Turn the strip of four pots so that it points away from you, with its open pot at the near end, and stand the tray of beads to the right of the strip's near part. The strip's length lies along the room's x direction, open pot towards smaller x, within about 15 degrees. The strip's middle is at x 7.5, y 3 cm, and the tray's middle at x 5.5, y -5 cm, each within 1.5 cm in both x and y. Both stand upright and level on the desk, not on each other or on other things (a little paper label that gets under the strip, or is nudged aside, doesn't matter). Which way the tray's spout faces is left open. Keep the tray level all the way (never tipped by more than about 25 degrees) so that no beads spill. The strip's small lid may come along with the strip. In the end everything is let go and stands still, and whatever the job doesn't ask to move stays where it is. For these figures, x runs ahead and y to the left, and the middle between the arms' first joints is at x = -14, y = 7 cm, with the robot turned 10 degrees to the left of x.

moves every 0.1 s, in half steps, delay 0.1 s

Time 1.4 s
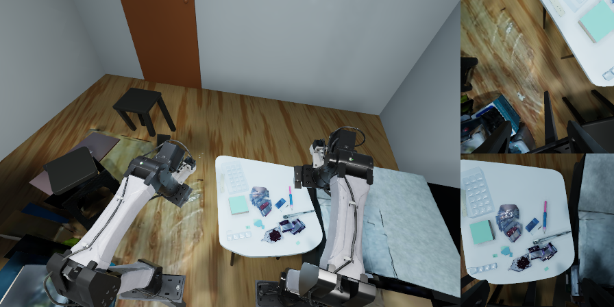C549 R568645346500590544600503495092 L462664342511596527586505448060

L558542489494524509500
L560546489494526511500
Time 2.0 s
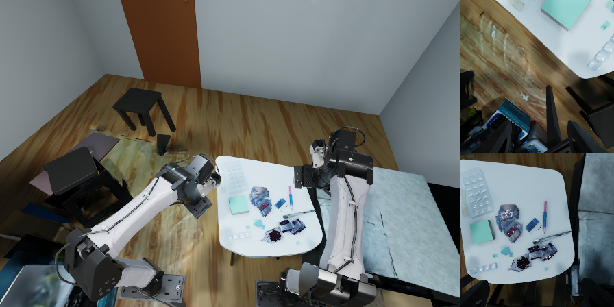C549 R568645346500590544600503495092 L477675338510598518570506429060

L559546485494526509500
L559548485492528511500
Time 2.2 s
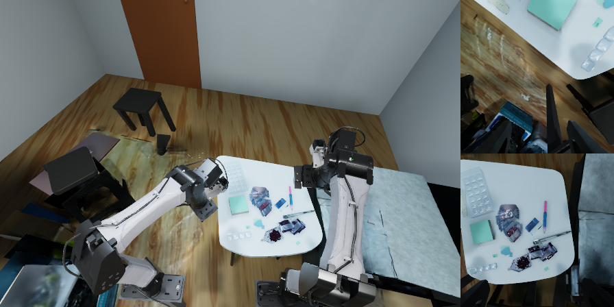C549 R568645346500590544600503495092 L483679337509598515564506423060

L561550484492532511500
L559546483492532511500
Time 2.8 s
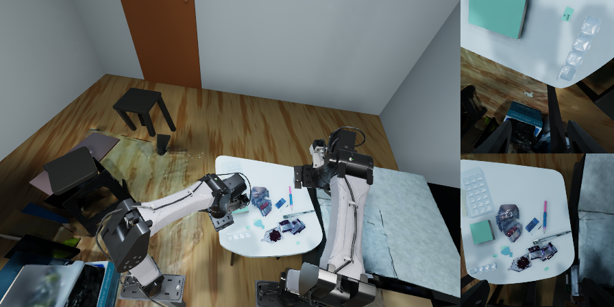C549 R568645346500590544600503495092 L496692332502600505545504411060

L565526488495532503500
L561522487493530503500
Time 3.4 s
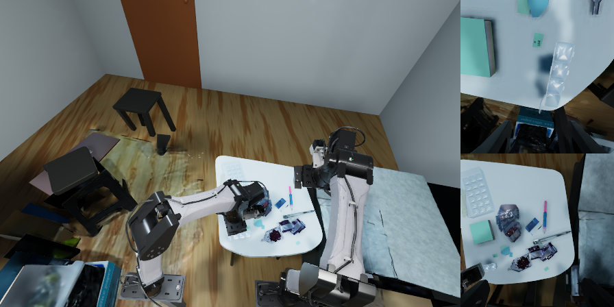C549 R568645346500590544600503495092 L508699330499600503528503404060

L529508486494516501500
L529508486494516501500
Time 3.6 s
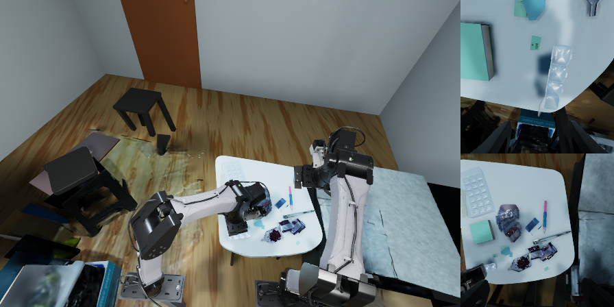C549 R568645346500590544600503495092 L509700330499600503526503403060

L525506486492514501500
L524506488492514501500
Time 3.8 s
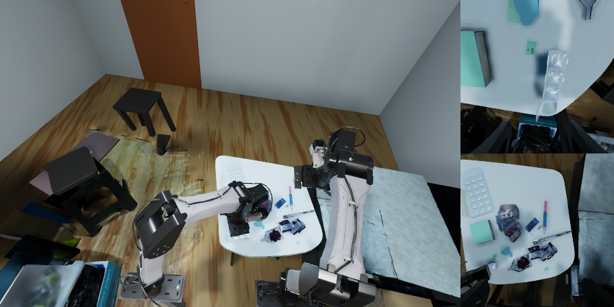C549 R568645346500590544600503495092 L511701330498600502523503403060

L522504487492512501500
L519504485492512501500
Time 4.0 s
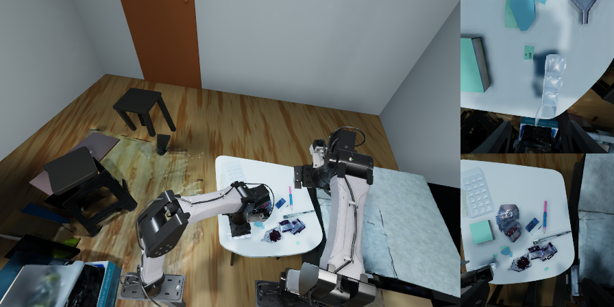C549 R568645346500590544600503495092 L512702330498600502521502402060

L514502486494510501500
L512500488494508499500
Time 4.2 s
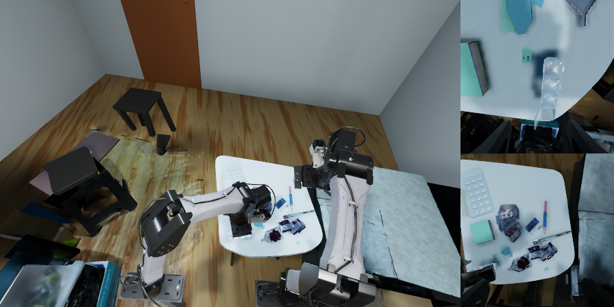C549 R568645346500590544600503495092 L513702329498600501520502402060

L510498489494508499500
L510498489494506499500
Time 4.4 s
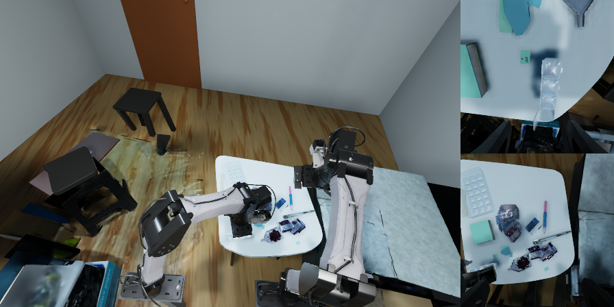C549 R568645346500590544600503495092 L513703329498600501519502402060

L508498489494506499500
L508498489494506499500
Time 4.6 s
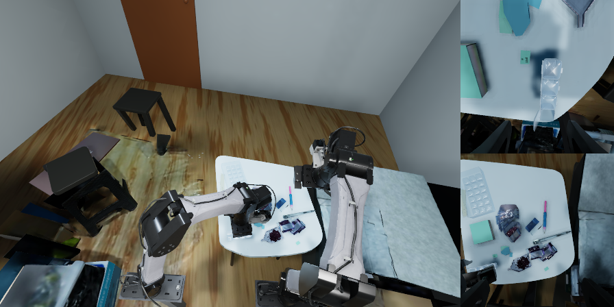C549 R568645346500590544600503495092 L513703329498600501519502402060

L506498489494506501500
L503498492
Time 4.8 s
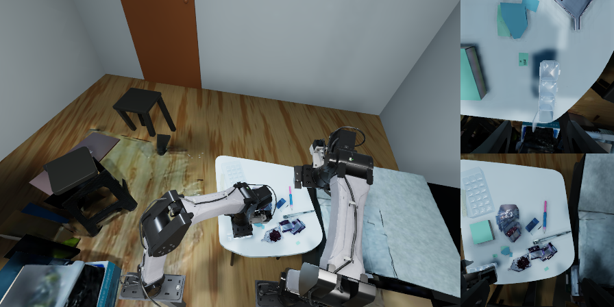C549 R568645346500590544600503495092 L514702329499600501518501402060

L497500493
L491500492
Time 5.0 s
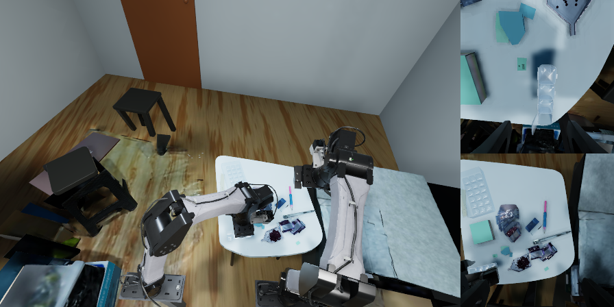C549 R568645346500590544600503495092 L516702329500600500516500401060

L489500494
L491500494
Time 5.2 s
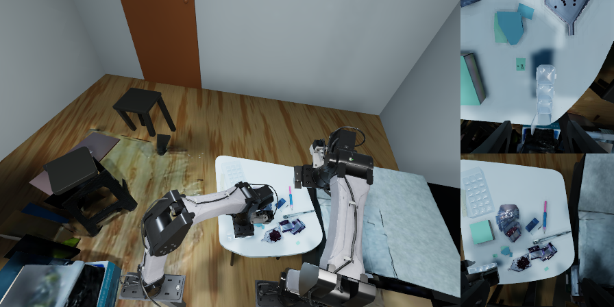C549 R568645346500590544600503495092 L516702329500600500516500401060

L492500497
L496500499
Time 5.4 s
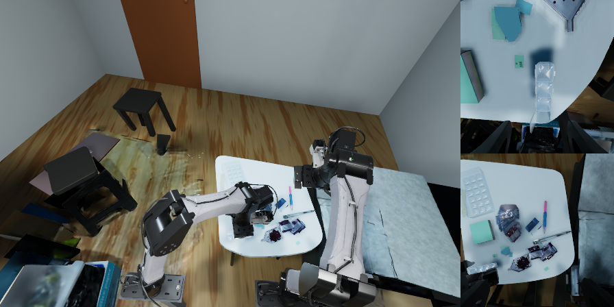C549 R568645346500590544600503495092 L515702328498600499516499401060

hold
hold
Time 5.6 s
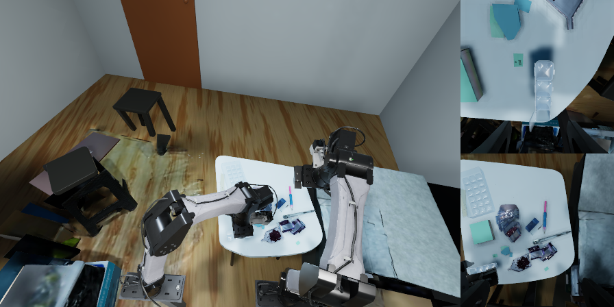C549 R568645346500590544600503495092 L514702328498600498516499401060

hold
L502510500
L502522498502498500500
L505542497502496498500
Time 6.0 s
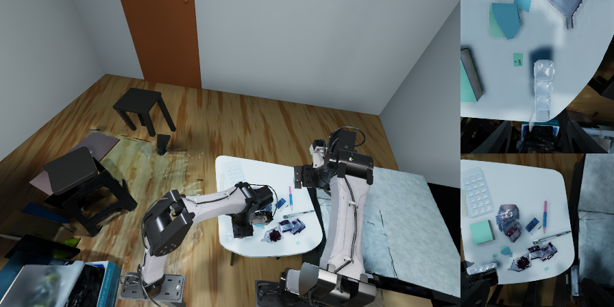C549 R568645346500590544600503495092 L514703328497600498516499401060

L507560495502494498500
L507570497502492498500
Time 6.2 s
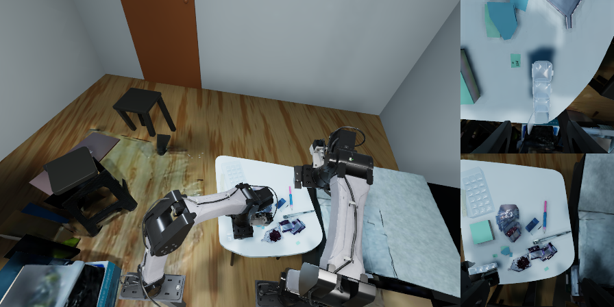C549 R568645346500590544600503495092 L514705327497600498515498401060

L512570502503490496500
L514548504505492495500
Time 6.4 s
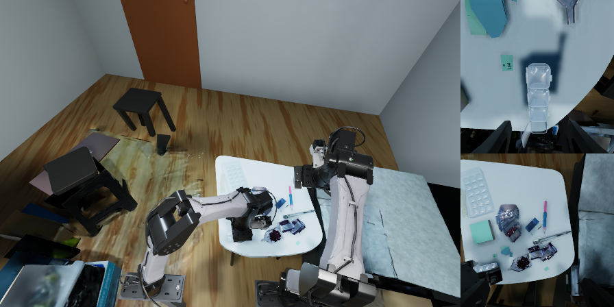C549 R568645346500590544600503495092 L514710326495600497516498401060

L513536506505492493500
L511530506505494493500
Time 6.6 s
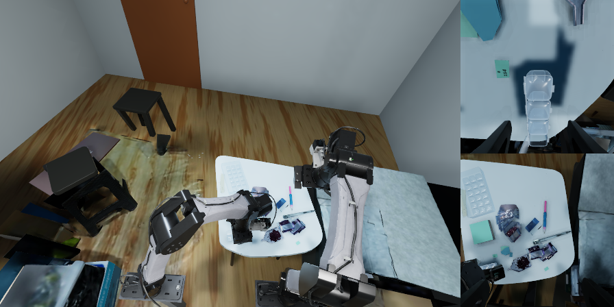C549 R568645346500590544600503495092 L514713326495600497517498401060

L507526505505494495495
L506522503503494496495
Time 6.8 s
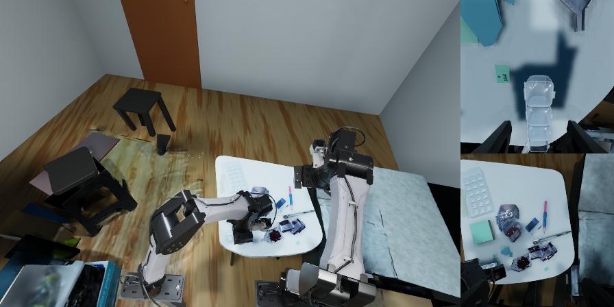C549 R568645346500590544600503495092 L515714326496600497517498401058

L504518503503494496494
L502516502503494496494
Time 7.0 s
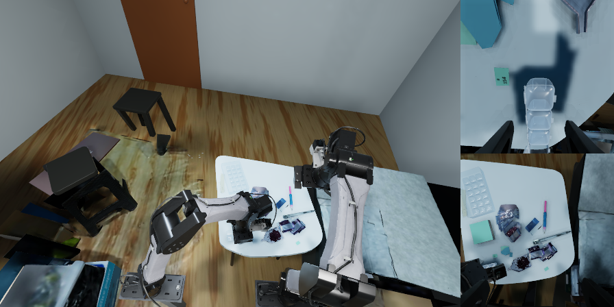C549 R568645346500590544600503495092 L515715326496600498517498401055

L502514502503494496494
L500514502503494496494
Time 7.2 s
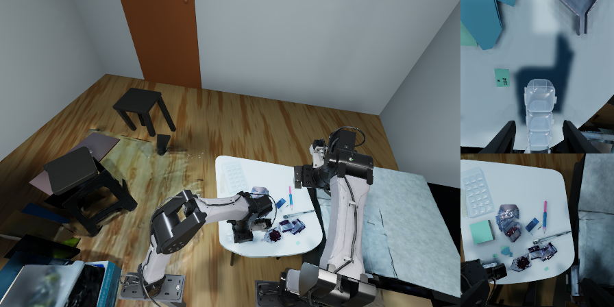C549 R568645346500590544600503495092 L515715326497600498517498401051

L502510502502494498494
L504504503502496498494
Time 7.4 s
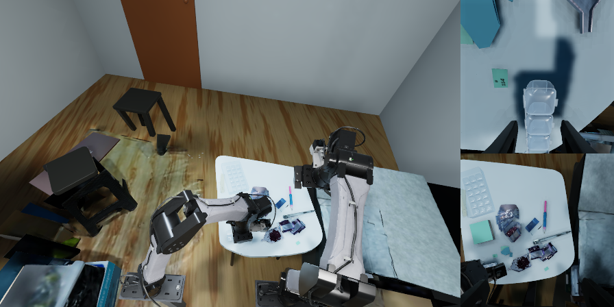C549 R568645346500590544600503495092 L515716326497600498518498402045

L504500503502498498494
L502502502500500498494
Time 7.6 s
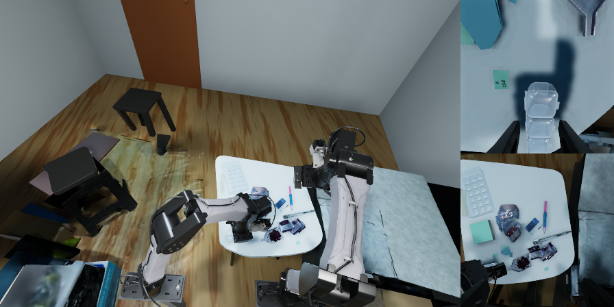C549 R568645346500590544600503495092 L515716326498600498519499402041

L500502500500500500494
L498500500500500500494
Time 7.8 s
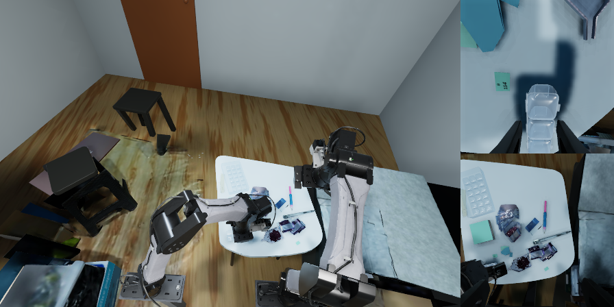C549 R568645346500590544600503495092 L516716327498600499520499402036

L498500500500500502494
L498500500500500502494
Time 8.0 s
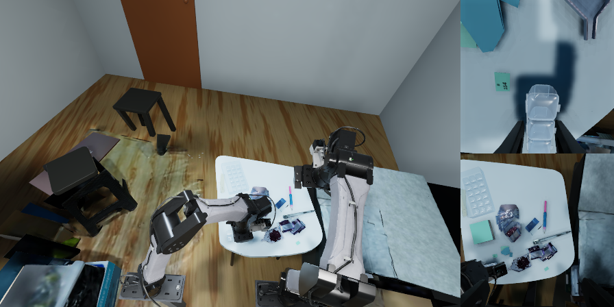C549 R568645346500590544600503495092 L516717327498600499520499402033

L498500500500500502494
L498500500500500500494
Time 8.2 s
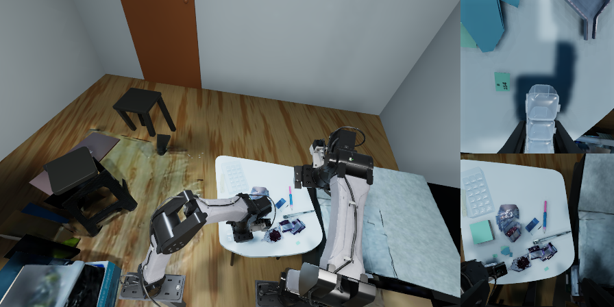C549 R568645346500590544600503495092 L516717327498600499520499402028

L498500500500500500494
L498500500500500502494
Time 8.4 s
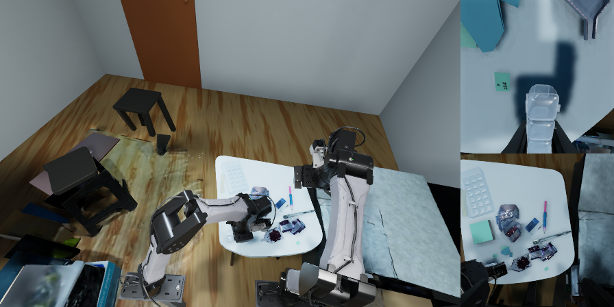C549 R568645346500590544600503495092 L516717327498600499520499402024

L498500500500500502494
L498500500500500500495
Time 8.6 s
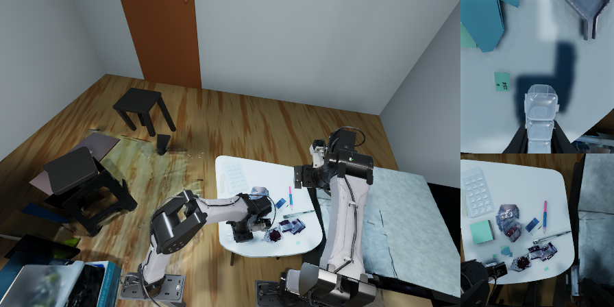C549 R568645346500590544600503495092 L516717327498600499520499402023

L498498500500500500495
L498486500500500500507
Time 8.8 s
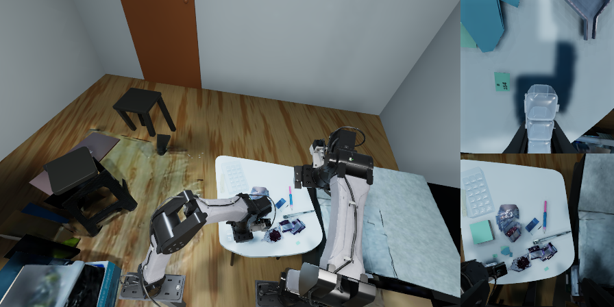C549 R568645346500590544600503495092 L516717327498600499520499402022

L498474500
L498462500
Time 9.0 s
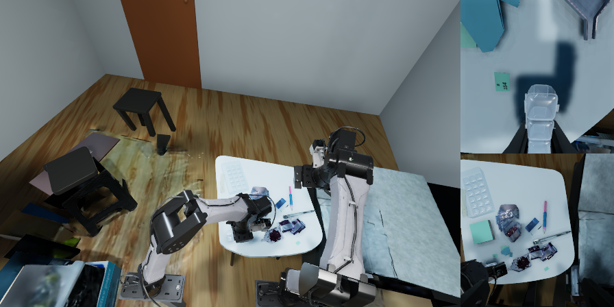C549 R568645346500590544600503495092 L516717327498600499520499402022

L498452500
L500454502
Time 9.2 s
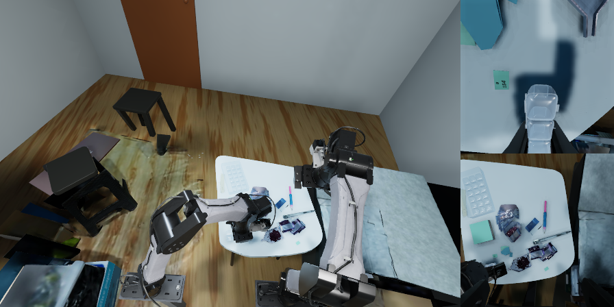C549 R568645346500590544600503495092 L515716326498600498520499402022

L504458503
L504464503
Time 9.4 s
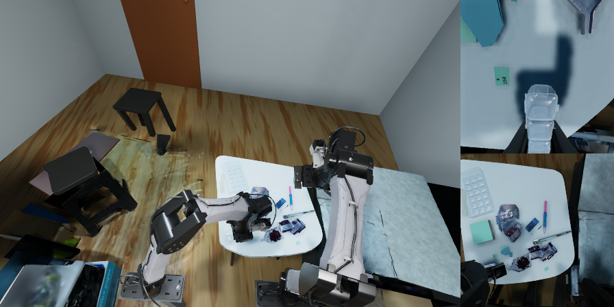C549 R568645346500590544600503495092 L515715326496600497520498402022

L505464505
L507464505
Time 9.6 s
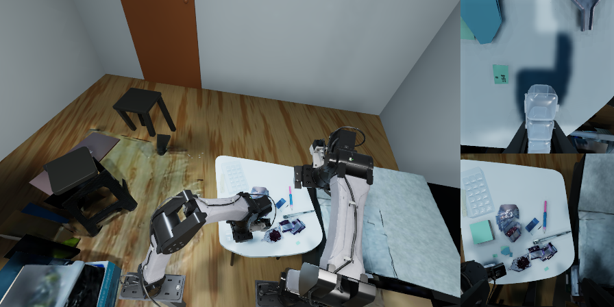C549 R568645346500590544600503495092 L514715326496600497520498402022

L507464505503500494500
L507468505503500494500
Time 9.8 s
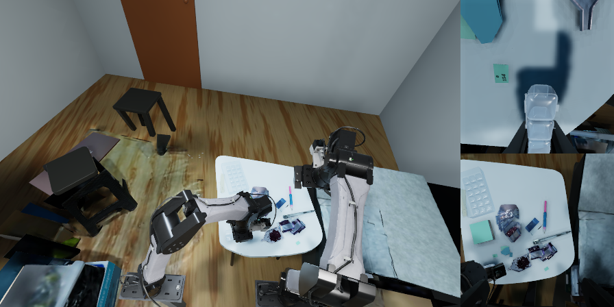C549 R568645346500590544600503495092 L515714326496600497520498402022

L504478503
L500490500
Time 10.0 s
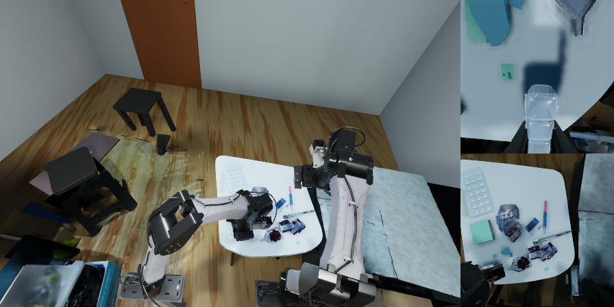C549 R568645346500590544600503495092 L515711326498600498520499402022

hold
hold
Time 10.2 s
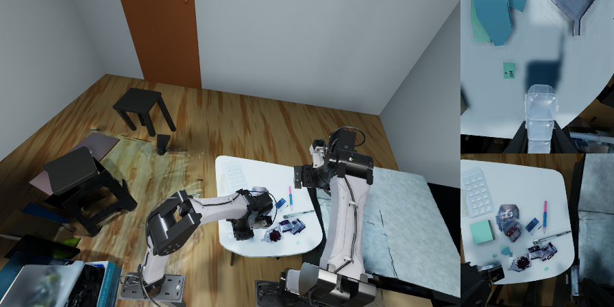C549 R568645346500590544600503495092 L515710326498600499520499402022

hold
hold
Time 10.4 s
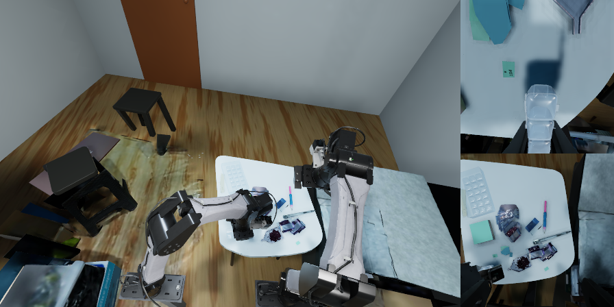C549 R568645346500590544600503495092 L515710326498600498520499402022

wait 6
L502502502500492500500
L501502504500482500500
L503504505500468500500
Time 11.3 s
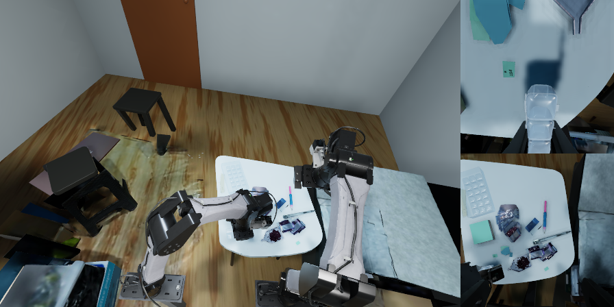C549 R568645346500590544600503495092 L515710326498600498521499402022

L503504505500456500500
L501506504500446500500
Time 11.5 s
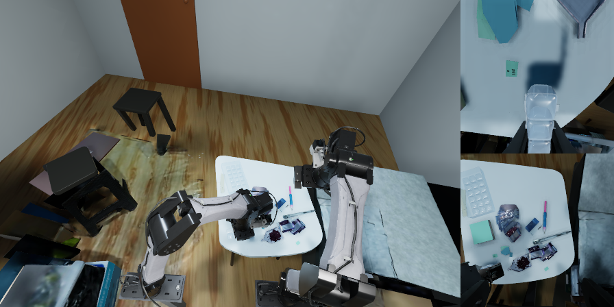C549 R568645346500590544600503495092 L516710327498600499528499404022

L501508506500442502500
L501508506500440502500
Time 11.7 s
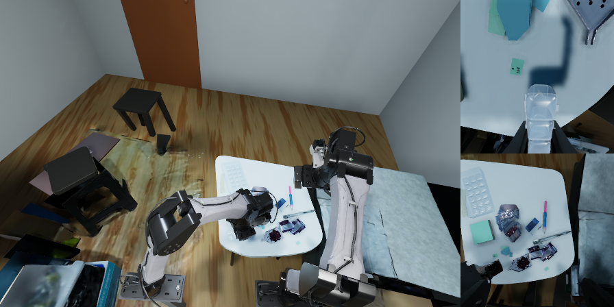C549 R568645346500590544600503495092 L516710327499600499539499408022

L501510508500440502500
L499512508500438502500
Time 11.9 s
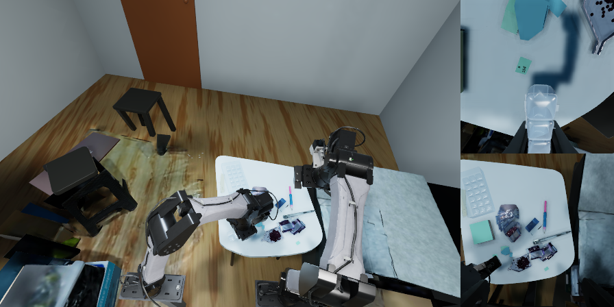C549 R568645346500590544600503495092 L516710327499600499551499414022

L497516508497438504500
L496516510498436502500
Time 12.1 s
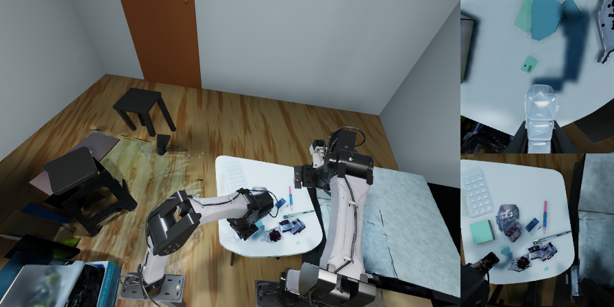C549 R568645346500590544600503495092 L516709327499600499560499420022

L498516512497436504500
L498520512497436504500
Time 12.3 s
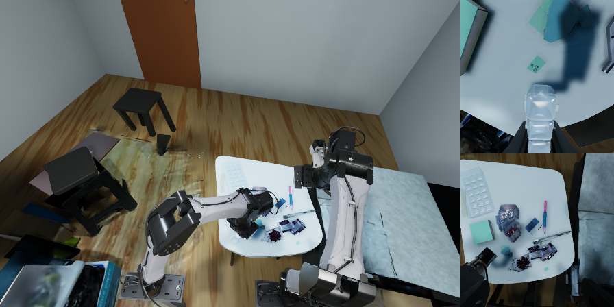C549 R568645346500590544600503495092 L517709327500600499571499429022

L498520510497438504500
L494526509497438506500
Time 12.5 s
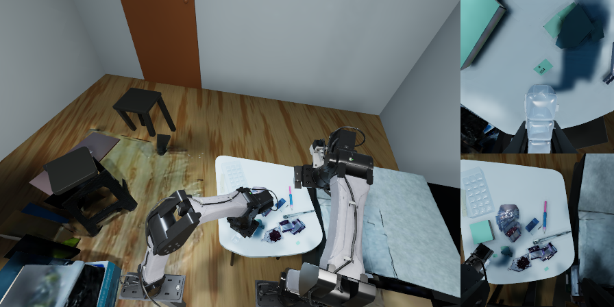C549 R568645346500590544600503495092 L517709328501600499582499443022

L494528509497436506500
L494532509497436506500
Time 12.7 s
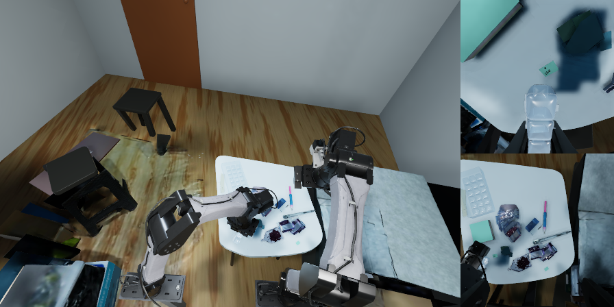C549 R568645346500590544600503495092 L517709329501600499589499455022

L496532512497438504500
L498536510497454504500
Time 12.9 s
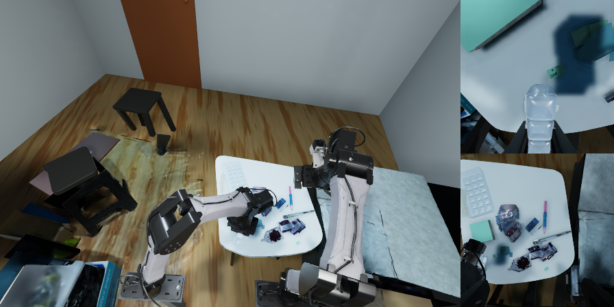C549 R568645346500590544600503495092 L517710329500600499595499469022

L498540510497468504500
L501544508498480502500
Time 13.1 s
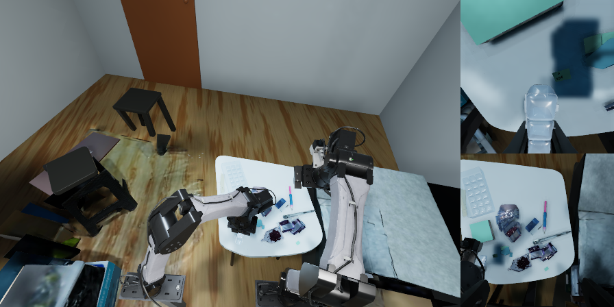C549 R568645346500590544600503495092 L516710329500600499598500479022

L501540508500488502500
L499542508500492502500
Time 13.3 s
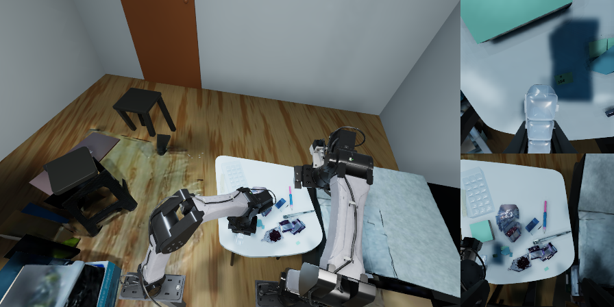C549 R568645346500590544600503495092 L517711329500600499599500483022

L495544505497494504500
L493544503497494504500
